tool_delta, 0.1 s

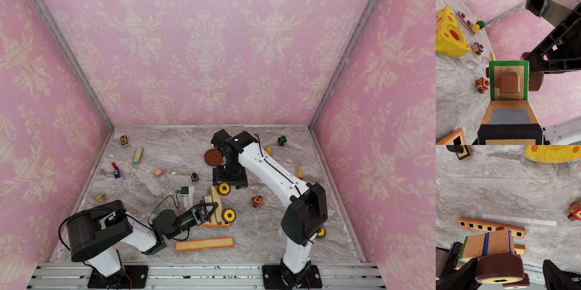R 26 692 378, -15 99 -3, 99 15 3, 75. L -22 737 322, 86 2 50, 23 -91 -35, 31. Camera 872, -1 77 64, 100 1 0

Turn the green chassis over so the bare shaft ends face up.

R494532475495524480501 L495487480508498530490
